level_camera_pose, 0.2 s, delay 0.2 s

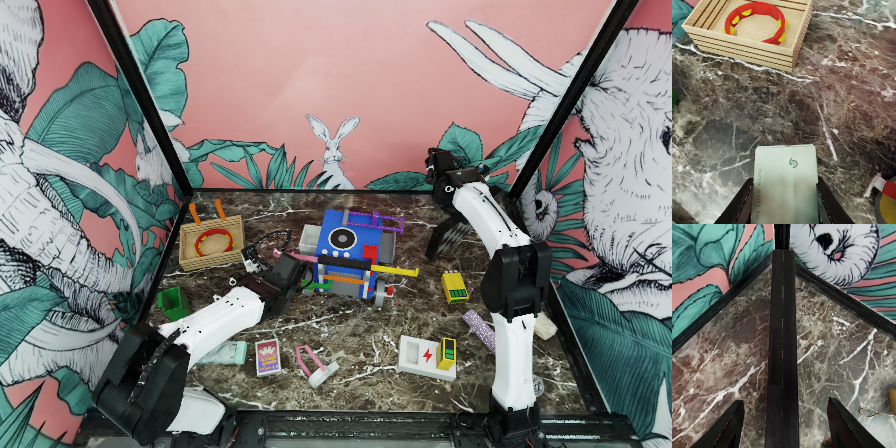R 360 713 644, 56 72 42, 62 -2 -79, 59. L -189 783 434, -38 71 59, 85 2 52, 40. Camera 888, 0 77 63, 100 -1 0
R590678411556572542562498421059 L453696358462571559585502552040

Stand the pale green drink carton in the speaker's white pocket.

R590678411556572542562498421060 L452684359465572560588503548029
